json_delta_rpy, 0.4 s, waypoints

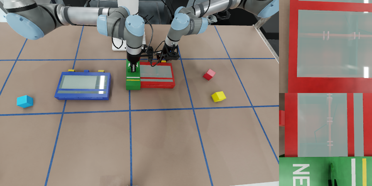R 363 19 90, -1 -4 -100, 100 -2 -1, 4. L 260 236 41, -2 -6 -100, -2 -100 6, 37. Camera 803 7 704, -41 7 -91, 5 100 5

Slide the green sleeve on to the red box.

{"right": {"position": {"x": -0.3, "y": 16.2, "z": -0.2}, "rotation": {"roll": 0.1, "pitch": 0.0, "yaw": 0.0}, "grip": 0.00}, "left": {"position": {"x": -0.1, "y": -0.2, "z": 0.0}, "grip": 0.00}}
